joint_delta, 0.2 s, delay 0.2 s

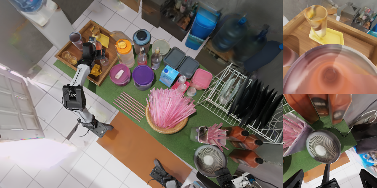R joints -41 80 103 -87 -7 -12, 225 -480 313, 40 -19 -90, -46 -89 -2, 95. L joints 32 107 75 -12 0 0, 434 583 127, 61 38 -69, 53 -85 0, 95. Camera 156 2 1264, 17 12 -98, 58 -81 0

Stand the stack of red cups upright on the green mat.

L500500502502499499495
